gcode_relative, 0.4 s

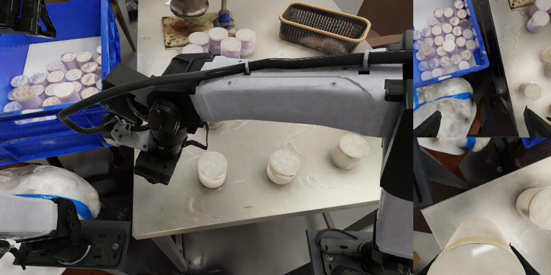R 142 130 105, 7 31 -95, 98 -20 0, 65. L 276 343 313, 51 1 -86, -1 -100 -2, 92. Camera -95 9 565, 55 5 -83, 5 -100 -3

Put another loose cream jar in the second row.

T1 G91 G1 X29.3 Y-28.2 Z0.5 A-0.1 B0.2 C-3.2 S58.2
